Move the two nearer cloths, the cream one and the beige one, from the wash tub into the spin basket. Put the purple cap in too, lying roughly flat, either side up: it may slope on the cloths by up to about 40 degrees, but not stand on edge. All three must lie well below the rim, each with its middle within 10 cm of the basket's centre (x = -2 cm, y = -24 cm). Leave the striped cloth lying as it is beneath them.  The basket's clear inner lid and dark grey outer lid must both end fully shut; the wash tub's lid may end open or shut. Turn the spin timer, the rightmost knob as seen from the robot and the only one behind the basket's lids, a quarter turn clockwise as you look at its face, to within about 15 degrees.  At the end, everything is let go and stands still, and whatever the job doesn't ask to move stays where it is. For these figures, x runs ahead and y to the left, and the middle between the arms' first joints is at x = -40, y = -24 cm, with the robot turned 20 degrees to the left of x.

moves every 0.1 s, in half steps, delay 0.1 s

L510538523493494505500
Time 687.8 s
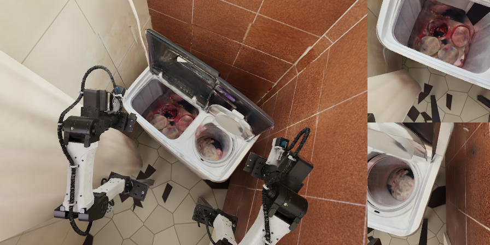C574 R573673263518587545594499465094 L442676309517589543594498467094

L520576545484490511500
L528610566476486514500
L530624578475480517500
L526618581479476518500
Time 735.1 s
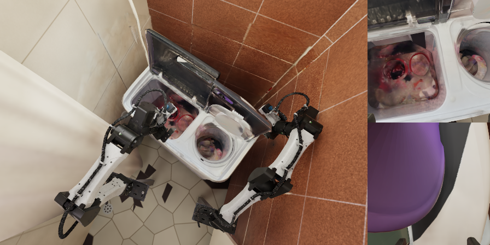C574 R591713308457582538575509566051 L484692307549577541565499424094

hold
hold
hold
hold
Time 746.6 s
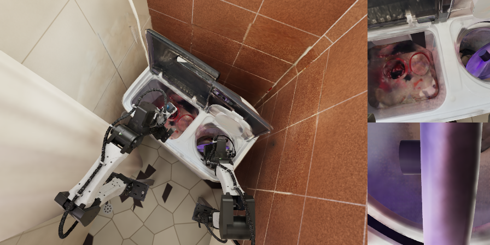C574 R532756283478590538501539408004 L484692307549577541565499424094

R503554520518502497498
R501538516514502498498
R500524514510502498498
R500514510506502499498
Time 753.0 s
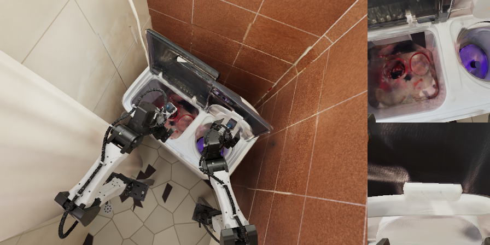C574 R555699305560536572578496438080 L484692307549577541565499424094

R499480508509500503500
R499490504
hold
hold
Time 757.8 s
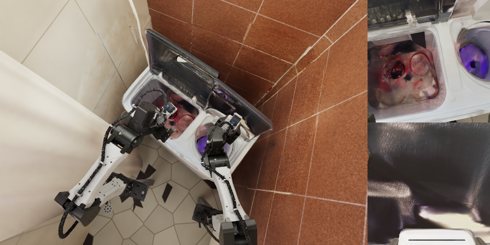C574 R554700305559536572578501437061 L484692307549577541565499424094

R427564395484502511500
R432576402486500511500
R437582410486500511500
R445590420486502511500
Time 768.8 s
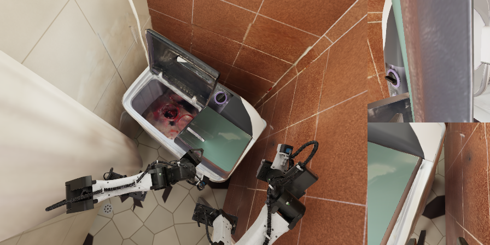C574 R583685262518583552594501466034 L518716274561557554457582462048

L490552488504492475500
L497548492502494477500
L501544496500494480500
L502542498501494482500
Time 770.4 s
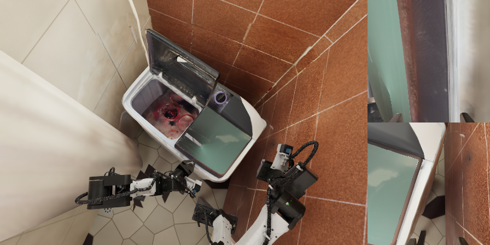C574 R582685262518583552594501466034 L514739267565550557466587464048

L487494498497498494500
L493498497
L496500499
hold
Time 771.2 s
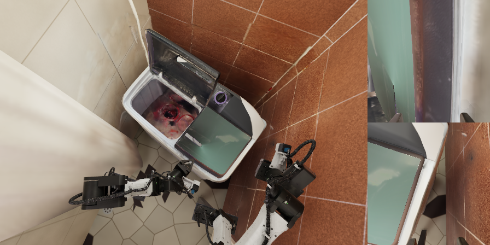C574 R577687266515584552595502469034 L511734267568546557472588463048

R471538623504508497500 L434438520500500510500
R482542627506514497500 L423448534500500520500
R483540631507516495500 L418458541499502529500
R483536633508518499500 L423458538498508533500
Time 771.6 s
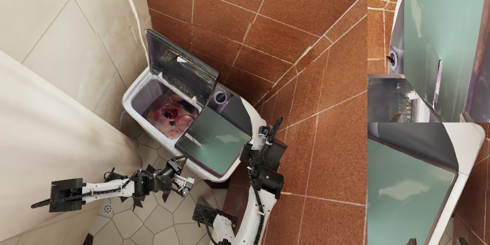C574 R569694281512585550596502473034 L503718271569539561482591463048

R479534636508520501500 L433444534497512531500
R480524642511526506500 L458468516497516527500
R478510648516528509500 L481500495496518525500
R478506648517532517500 L497528480494520525500
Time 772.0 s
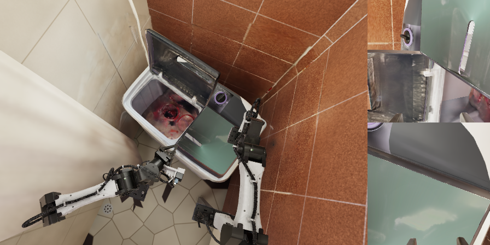C574 R561703299512588547595505468034 L493707280566540564481591463048

R475510647516536522500 L501522484495516519500
R473516643515540528500 L504512489497512515500
R468520640514540532500 L505508491498510513500
R466522638512542534500 L505500493499508508500
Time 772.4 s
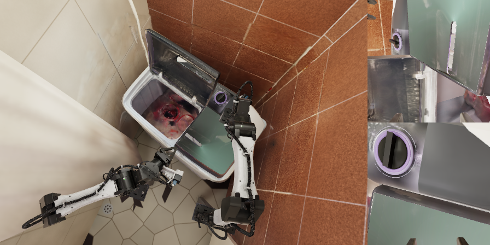C574 R554707322508587549586518453034 L492710277566547559471588462048

R461524637511540537500 L506492497
R472522592505530530500 L504494499
R483522544500518520500 L502496502
R495516509496510511500
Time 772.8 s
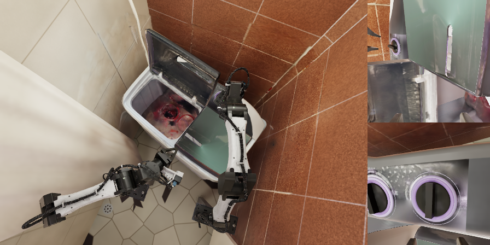C574 R549710338504585552575532442034 L493710277567548557469588463048

R501508508499506506500
R504506509
R502506512
R504506511
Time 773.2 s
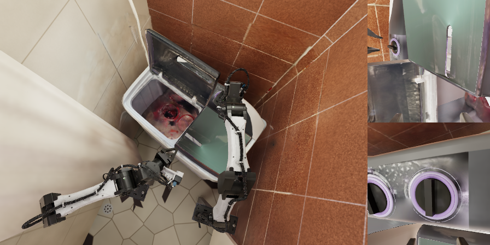C574 R549710338504585552573533440034 L493710277567548557468588463048

R502508510
R503512504
R500510502
hold
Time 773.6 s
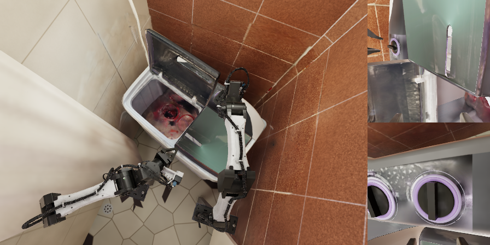C574 R549711339504585552572534440034 L493710277566548557468588463048

hold
hold
R503518516
R504534532
R503546542
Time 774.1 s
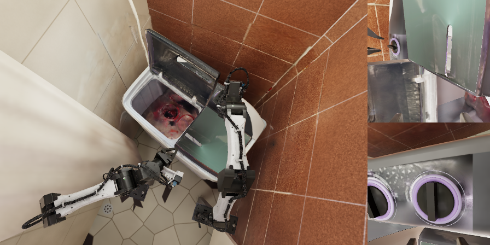C574 R549713340503586551572533439034 L493710277566548557468588463047

R504546546
R503528540
R502512536508500499500
R501498528510500498500
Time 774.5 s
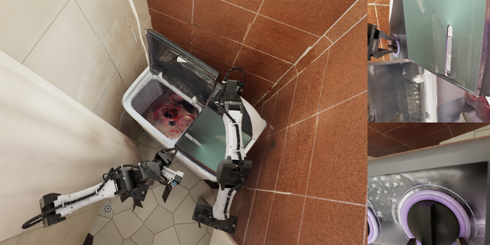C574 R549720344503587549572532439034 L493710277566548557468588463047

R502502520506500499500
R503506516
R503506516
R502506512504500499491
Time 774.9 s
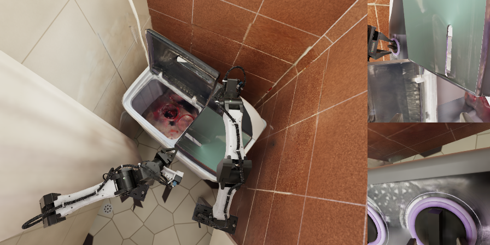C574 R549720346503586550572533439034 L493710277566548557468588463047

R502508510504500499491
R501508508502500500482
R501506504500500500483
R500506500498500500486
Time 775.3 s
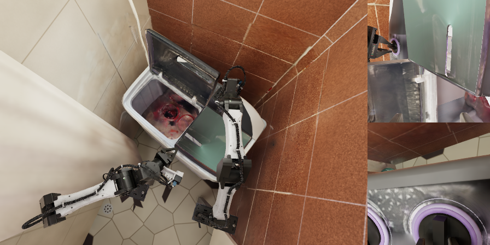C574 R550720347504586551572533439012 L493710277566548557468588463047

R498504502500498500490
R498502502500498500495
R498504502500498500495
R498504502500500500495
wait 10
R500502502506522513490
R500502502513546528490
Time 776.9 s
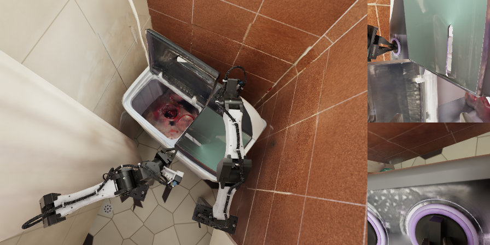C574 R550720347504586551572533439012 L493709277567548557469588463047

R500504502518566542490
R498502502523576551490
R494502503525578559490
R495502505527580562490
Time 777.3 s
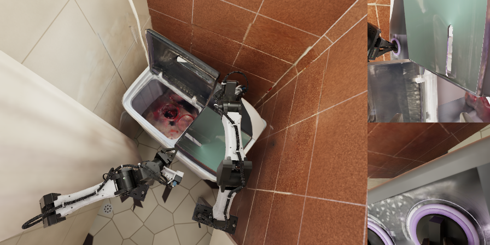C574 R551720346507582557544549425012 L493709277567548557469588463047

R495502505530580566490
R495502505532578567490
R495502507537576569490
R495502507539572570490
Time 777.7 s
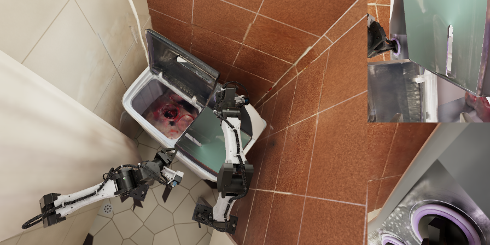C574 R551720346508575565501565424012 L493709277567548557469588463047

R497502509544568574490
R500502510546566575490
R498504513534548557490
R496504513523530539490
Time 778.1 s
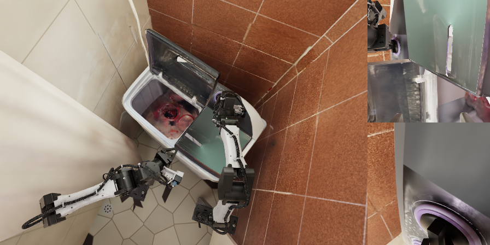C574 R551720345509565575461572443012 L493709277567548557469588463047

R498506513514518524490
R498506513513512516490
R498506513512508512490
R498506513512506510490
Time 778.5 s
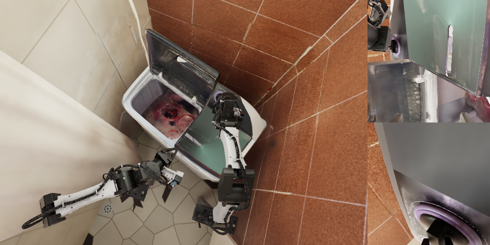C574 R551720345509564576453570447012 L493709277567548557469588463047

R498506513510506508490
R498506513510504508490
R500506512509504506490
R500506514509504506490
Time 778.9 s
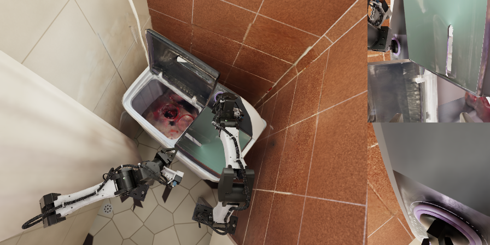C574 R551720345509564576452570447012 L493709277567548557469588463047

R496506513509504506490
R498506513509504506490
R498506513509504506490
R500506514509504506519
R498506513509504506519
R498506513509504506516
R500500500500500500500
hold
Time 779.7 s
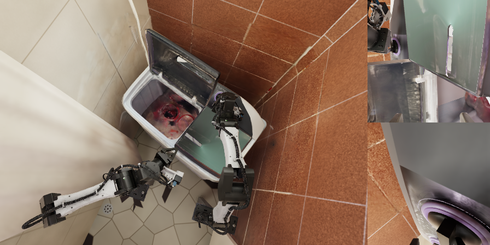C574 R551718347509561579451571450029 L493709277567548557469588463047

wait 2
R497484482
R496466466
R496446444
R494426422
R493406406
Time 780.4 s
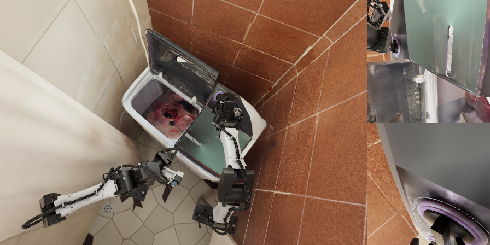C574 R550719343508563577451570448030 L493709277567548557469588463047

R493386404
R495406426
R497440448
R500474464
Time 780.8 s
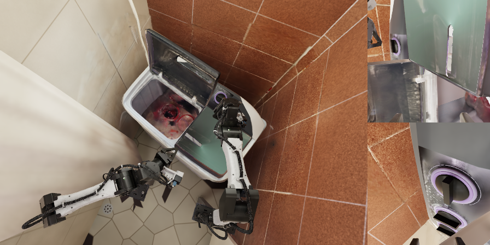C574 R549705335508559580451572452030 L493709277567548557469588463047

R498490468
R499486470
R499478474
R499470484
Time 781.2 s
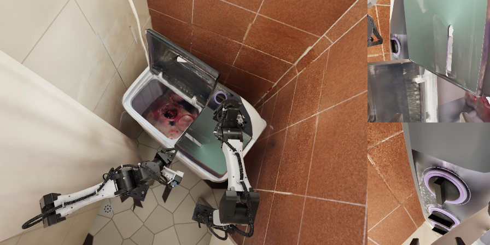C574 R549707332508563577451570448030 L493709277567548557469588463047

R501474492
R500490498
R502506500
R502508502
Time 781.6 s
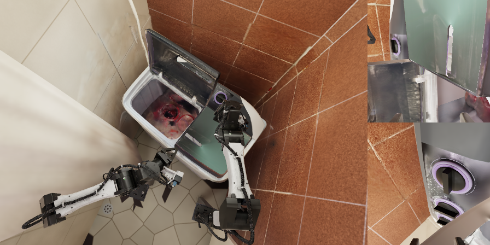C574 R549703331508561579451571450030 L493709277567548557469588463047

R502508502
R503504504
R502504502
R500504502
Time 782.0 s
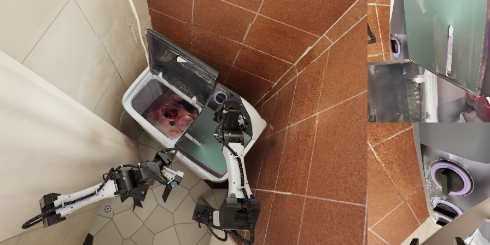C574 R549703331509561579451571450030 L493709277567548557469588463047

R500504502
R500504502
R500504502
R500504502
R500504502
R500504502
R500504502
R500504502
R500504502
R500504502
R500504502
R500504502
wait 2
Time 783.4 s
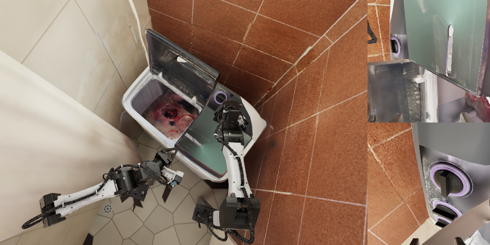C574 R549704331509561578451571450030 L493709277567548557469588463047

done
